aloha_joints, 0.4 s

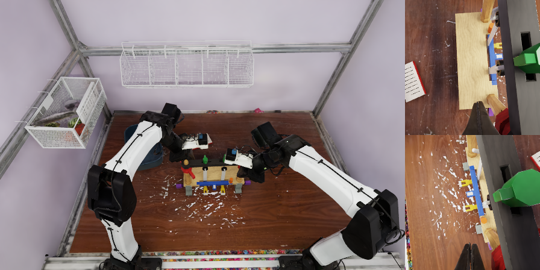R joints 30 87 77 -58 -24 -46, 266 -76 180, 9 51 -85, 98 -18 -1, 0. L joints -19 105 98 -71 29 69, 338 101 181, -1 -53 -85, -100 3 0, 0. Camera -121 63 886, 63 -1 -78, -1 -100 0
[-0.337, 1.841, 1.714, -1.240, 0.511, 1.205, 0.00, 0.521, 1.524, 1.339, -1.012, -0.425, -0.796, 0.00]

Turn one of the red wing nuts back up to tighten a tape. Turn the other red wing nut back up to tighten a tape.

[-0.281, 1.844, 1.725, -1.279, 0.525, 1.268, 0.00, 0.465, 1.487, 1.312, -1.045, -0.450, -0.857, 0.00]
